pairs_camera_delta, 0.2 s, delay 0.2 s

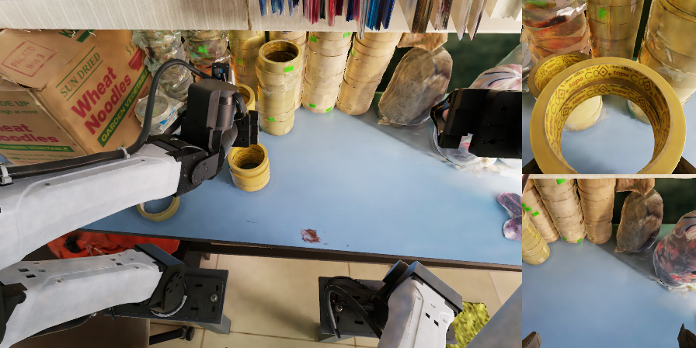R 272 -76 338, 9 -37 92, 100 5 -7, 92. L -63 -122 577, 11 -47 88, 99 6 -9, 82. Camera 552, -4 -56 -83

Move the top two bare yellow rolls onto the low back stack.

R: position x=+0 y=+0 z=+0 | L: position x=-13 y=-45 z=+15 rotation rx=+0.0 ry=+1.3 rz=+1.8 grip=-10
